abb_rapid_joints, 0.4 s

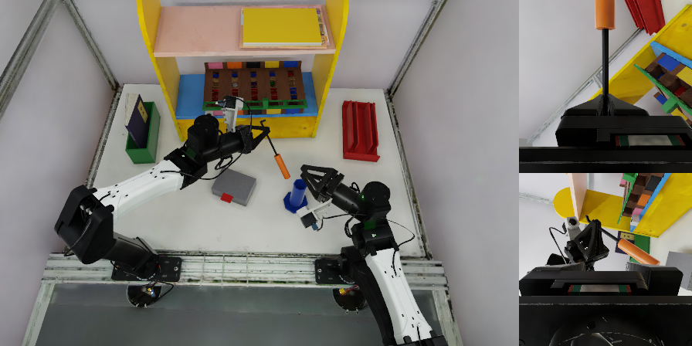R joints 12 23 20 3 -42 -101, 197 -150 271, 60 80 1, 16 -11 -98, 50. L joints -40 83 57 17 19 -44, 309 -41 299, 50 -85 -14, 55 44 -71, 6. Camera -198 -24 969, 49 -1 -87, 1 -100 1
T_ROB_R: MoveAbsJ [12.1,23.2,20.1,3.2,-42.0,-101.0], vmax, fine, tool0;
T_ROB_R: g_MoveTo 50.2;
T_ROB_L: MoveAbsJ [-40.3,82.5,57.0,17.1,19.0,-44.1], vmax, fine, tool0;
T_ROB_L: g_MoveTo 6.1;

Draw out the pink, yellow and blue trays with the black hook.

T_ROB_R: MoveAbsJ [16.4,27.4,21.5,8.1,-36.4,-103.7], vmax, fine, tool0;
T_ROB_R: g_MoveTo 49.8;
T_ROB_L: MoveAbsJ [-36.2,78.7,52.0,20.9,19.4,-65.4], vmax, fine, tool0;
T_ROB_L: g_MoveTo 0.1;
